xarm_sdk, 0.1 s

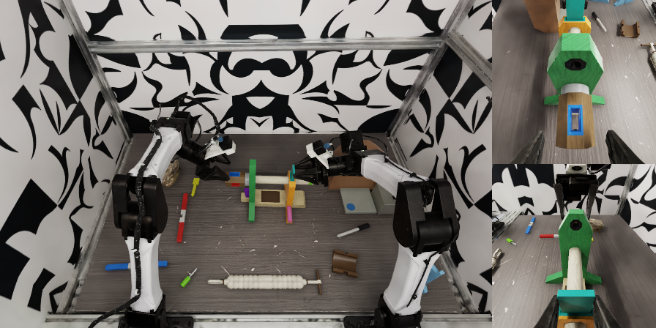R 410 -98 187, 4 97 -25, 100 -4 2, 31. L 420 123 183, -3 -77 -64, -100 4 0, 60. Camera -126 59 882, 63 0 -78, 0 -100 0
right.set_servo_cartesian([409.8, -98.2, 187.3, 175.2, -75.3, 92.4])
right.set_gripper_position(292)
left.set_servo_cartesian([420.3, 123.5, 183.1, -179.6, -50.0, -92.6])
left.set_gripper_position(562)

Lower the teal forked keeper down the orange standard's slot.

right.set_servo_cartesian([411.7, -97.1, 186.7, 180.5, -72.5, 86.8])
right.set_gripper_position(172)
left.set_servo_cartesian([420.1, 123.5, 183.1, -179.6, -50.0, -92.5])
left.set_gripper_position(568)
